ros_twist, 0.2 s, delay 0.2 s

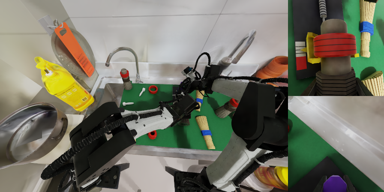R 513 -216 61, 57 50 -65, 66 -75 0, 24. L 328 -194 51, 49 -48 -72, -17 -87 46, 49. Camera 78 -2 556, 55 7 -83, 7 -100 -3

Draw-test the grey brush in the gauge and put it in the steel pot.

right_twist: {linear: {x: 0.000, y: 0.000, z: 0.000}, angular: {x: 0.00, y: 0.00, z: 0.00}}
right_gripper: {position: 0.000}
left_twist: {linear: {x: -0.003, y: 0.000, z: 0.001}, angular: {x: 0.01, y: 0.00, z: 0.01}}
left_gripper: {position: 0.006}
